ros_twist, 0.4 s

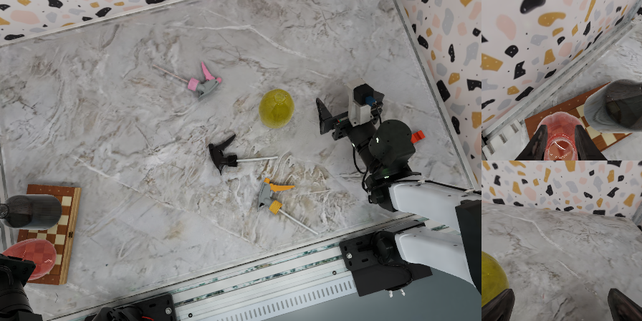R 357 -286 96, 96 8 -27, 10 -99 6, 92. L 197 478 155, 55 56 -62, 72 -69 1, 27. Camera 155 0 764, 17 -4 -98, -27 -96 0

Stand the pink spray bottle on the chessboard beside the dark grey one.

right_twist: {linear: {x: 0.000, y: 0.000, z: 0.000}, angular: {x: 0.00, y: 0.00, z: 0.00}}
right_gripper: {position: 0.092}
left_twist: {linear: {x: 0.002, y: -0.001, z: 0.000}, angular: {x: -0.01, y: 0.01, z: 0.01}}
left_gripper: {position: 0.056}
